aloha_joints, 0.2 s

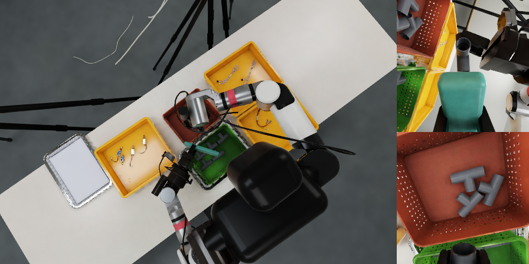R joints -102 -34 80 -77 -86 75 -11, 394 -18 178, 0 0 -100, -18 -98 0, 23. L joints -2 24 -1 -110 102 56 73, 289 76 206, 56 -81 -18, 32 1 95, 28. Camera 244 81 1271, 9 -6 -99, -58 -81 0
[-0.032, 0.417, -0.014, -1.925, 1.787, 0.969, 1.272, 0.66, -1.780, -0.600, 1.400, -1.348, -1.503, 1.316, -0.197, 0.53]

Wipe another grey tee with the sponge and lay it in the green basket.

[-0.142, 0.364, -0.096, -1.853, 1.692, 0.903, 1.245, 0.00, -1.781, -0.600, 1.400, -1.349, -1.503, 1.316, -0.196, 0.00]
